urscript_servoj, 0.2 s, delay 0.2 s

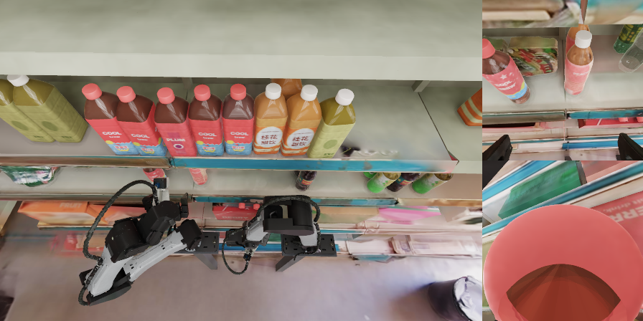R joints 89 110 35 -26 25 -65, 74 -41 255, 41 -18 -89, 40 92 0, 63. L joints -53 9 53 -91 -41 -35, 106 270 560, 84 -3 -54, -2 -100 2, 93. Camera -185 31 1297, 51 1 -86, 2 -100 0
servoj([1.5480, 1.9216, 0.6173, -0.4591, 0.4319, -1.1394]) # right
rq_move(82) # right
servoj([-0.9300, 0.1508, 0.9293, -1.5826, -0.7107, -0.6150]) # left
rq_move(0) # left

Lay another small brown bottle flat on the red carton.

servoj([1.3331, 1.9936, 0.6409, -0.6017, 0.5761, -1.6458]) # right
rq_move(192) # right
